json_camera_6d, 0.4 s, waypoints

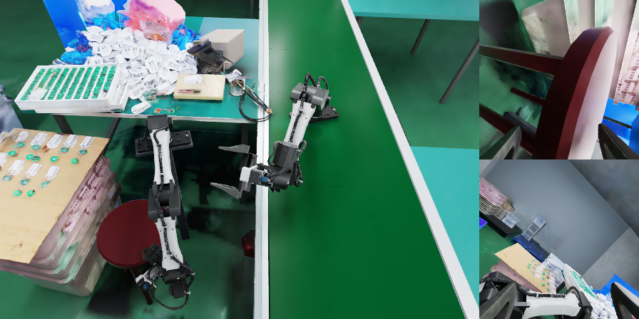R -54 19 828, -95 -20 -23, 21 -98 -5, 94. L -343 379 1202, -74 6 67, -46 -77 -44, 75. Camera 867, 2 -66 -75
{"right": {"position": [-0.054, 0.019, 0.828], "rotation": [0.212, 0.094, -0.973, 0.213, -0.976, -0.048], "gripper": 0.094}, "left": {"position": [-0.343, 0.379, 1.202], "rotation": [-0.486, 0.636, -0.600, -0.464, -0.769, -0.439], "gripper": 0.075}}

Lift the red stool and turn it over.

{"right": {"position": [-0.055, 0.018, 0.828], "rotation": [0.214, 0.095, -0.972, 0.212, -0.976, -0.048], "gripper": 0.094}, "left": {"position": [-0.350, 0.375, 1.219], "rotation": [-0.484, 0.651, -0.585, -0.447, -0.758, -0.474], "gripper": 0.009}}
